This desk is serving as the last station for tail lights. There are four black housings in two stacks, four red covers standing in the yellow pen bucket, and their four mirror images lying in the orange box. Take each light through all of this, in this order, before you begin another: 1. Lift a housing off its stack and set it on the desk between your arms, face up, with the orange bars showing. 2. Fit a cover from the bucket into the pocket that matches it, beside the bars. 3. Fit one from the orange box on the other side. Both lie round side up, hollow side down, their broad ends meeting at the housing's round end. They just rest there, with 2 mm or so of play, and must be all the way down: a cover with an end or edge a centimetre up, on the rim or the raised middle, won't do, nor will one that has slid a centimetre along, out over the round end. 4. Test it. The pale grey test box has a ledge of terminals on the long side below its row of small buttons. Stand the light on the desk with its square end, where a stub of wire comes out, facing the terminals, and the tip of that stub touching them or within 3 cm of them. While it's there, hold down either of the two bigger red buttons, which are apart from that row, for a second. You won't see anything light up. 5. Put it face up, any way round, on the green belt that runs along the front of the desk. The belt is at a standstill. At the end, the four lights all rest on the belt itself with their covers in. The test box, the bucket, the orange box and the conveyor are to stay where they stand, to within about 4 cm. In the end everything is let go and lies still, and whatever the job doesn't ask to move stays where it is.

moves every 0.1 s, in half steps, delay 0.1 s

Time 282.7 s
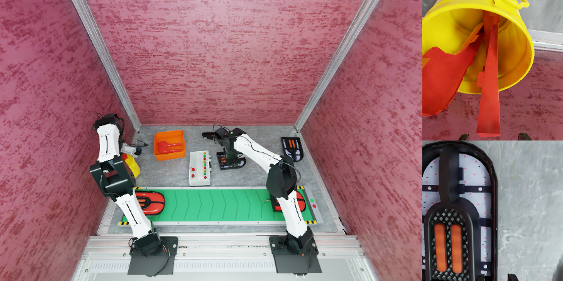C551 R532700373515598515522511403016 L382684367463592492516497401035

L470550503
L470540505505496503500
L477526509505498503489
L484516509503498503489
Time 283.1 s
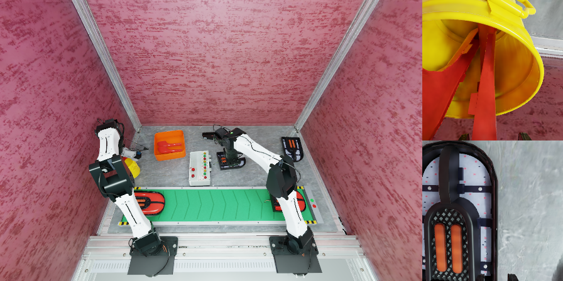C551 R532700373515598515522511403016 L380690366463592491517497402033

L488508507503498503494
L489508504
L489506504
L491506502
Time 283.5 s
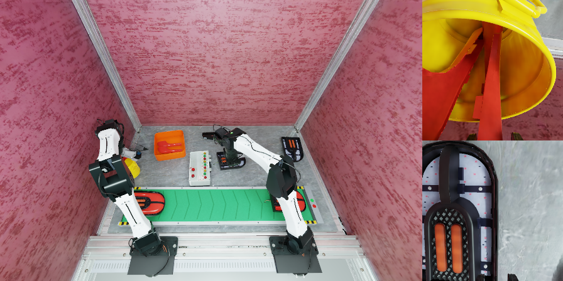C551 R531700373515598515522511403016 L379691367462592492517499402025

L492508500
L494506499
L496502499500500500475
L498502500500500500475
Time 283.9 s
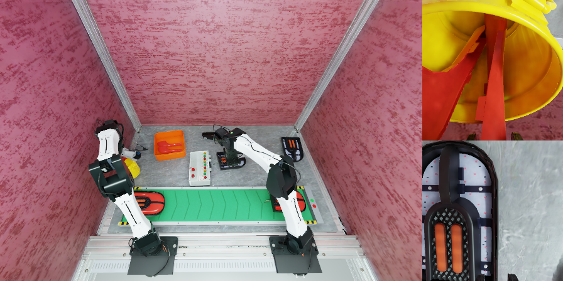C551 R531700373515598515522511403016 L378692367462592492518499402021

L500500500500500500485
L500500500500500500485
L500500500500500500485
L505484503
L509466506
L509440504502500500490
L510418500505500503490
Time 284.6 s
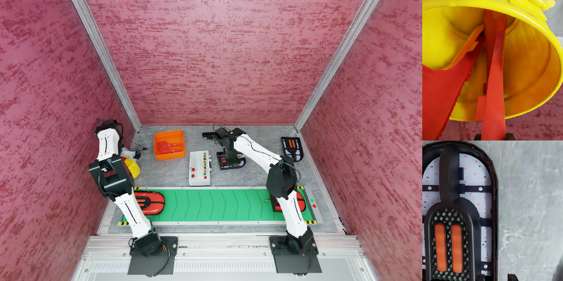C551 R531700373515598515522511403016 L377689368462592492518499402016

L509396486511500507490
L510384476514500509490
L511364470518500510490
L509342469525500514490
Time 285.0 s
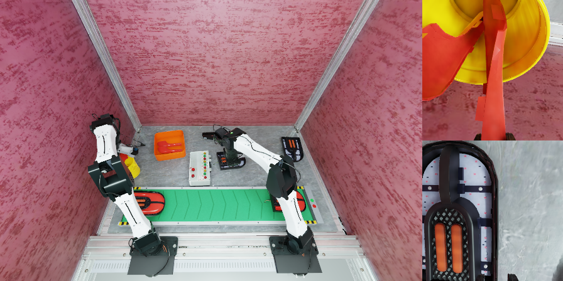C551 R531700373515598515522511403016 L378681367460591494518502402016

L509338469527500517490
L510348465523500516490
L508372465518500512490
L508392467514500509490
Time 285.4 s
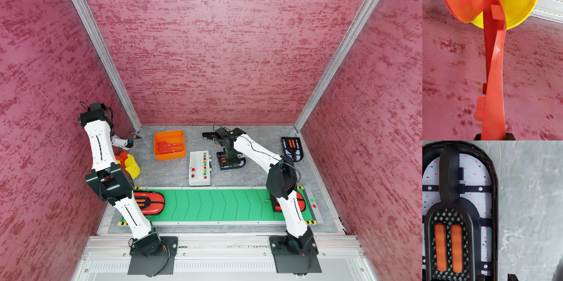C551 R531700373515598515522511403016 L378660365453588506518515403016

L509430469509500506490
L510456476505500503490
L508476483
L507476487
